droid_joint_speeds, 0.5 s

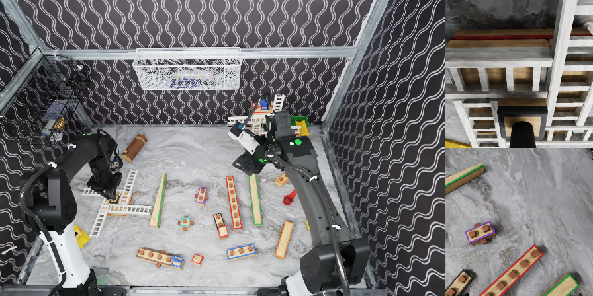R joints 11 87 91 -58 -28 -36, 360 -159 280, 41 56 -72, 82 -58 2, 70. L joints 8 117 93 -81 0 5, 327 317 80, -26 1 -96, -5 -100 0, 18. Camera -101 -108 914, 62 1 -79, 1 -100 -1

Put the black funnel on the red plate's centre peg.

[0.00, 0.00, 0.00, 0.00, 0.00, 0.00, 0.26, 0.00, 0.00, -0.02, 0.02, 0.00, 0.00, 1.00]
